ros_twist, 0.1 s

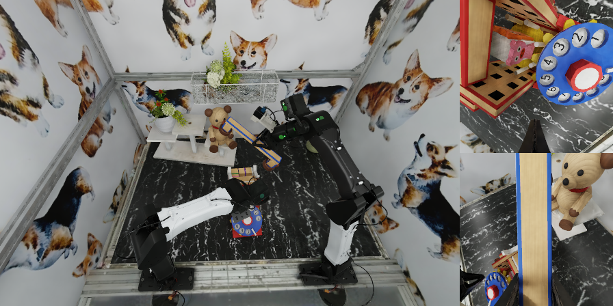R 385 -45 355, 32 68 -66, 87 -49 -9, 31. L 215 40 160, 39 3 -92, -85 -37 -37, 0. Camera -130 71 884, 65 -2 -76, -3 -100 0

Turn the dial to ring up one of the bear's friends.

right_twist: {linear: {x: -0.039, y: 0.019, z: -0.066}, angular: {x: -0.47, y: -0.22, z: 0.55}}
right_gripper: {position: 0.000}
left_twist: {linear: {x: 0.000, y: 0.000, z: 0.000}, angular: {x: 0.00, y: 0.00, z: 0.00}}
left_gripper: {position: 0.000}
